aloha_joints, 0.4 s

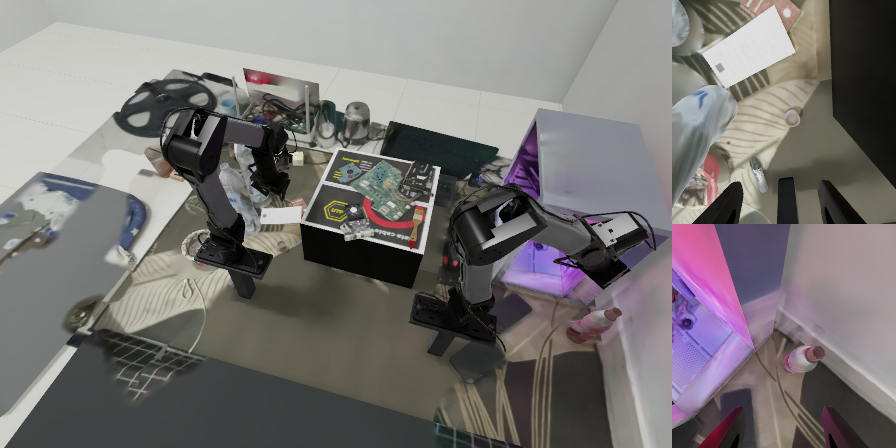R joints -62 73 43 -15 -1 -14, 175 -617 332, 35 -59 -73, -77 -63 14, 54. L joints -6 85 45 -45 2 3, 241 285 239, 7 -3 -100, -16 -99 2, 54. Camera -456 -140 1083, 60 19 -78, 30 -95 0
[-0.110, 1.486, 0.792, -0.793, 0.030, 0.048, 0.59, -1.079, 1.276, 0.743, -0.266, -0.017, -0.245, 0.59]

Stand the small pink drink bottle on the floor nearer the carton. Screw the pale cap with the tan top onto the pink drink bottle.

[-0.197, 1.791, 0.572, -0.253, 0.017, -0.006, 0.58, -1.252, 1.723, 0.564, 0.595, -0.255, -0.252, 0.59]
